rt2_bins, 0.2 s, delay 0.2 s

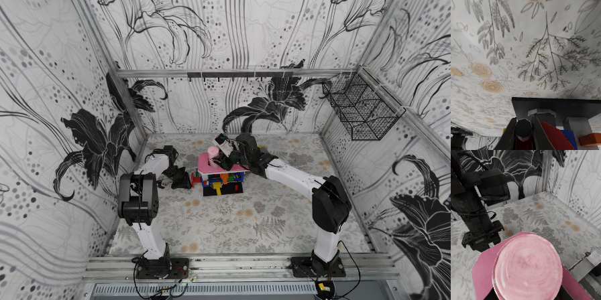R 385 100 236, 39 82 -42, 89 -46 -7, 40. L 336 239 70, -1 -41 -91, 100 7 -4, 14. Camera -129 58 895, 64 0 -77, -1 -100 -1

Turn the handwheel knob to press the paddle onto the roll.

0 128 128 128 128 128 128 255 128 128 128 127 128 128 255
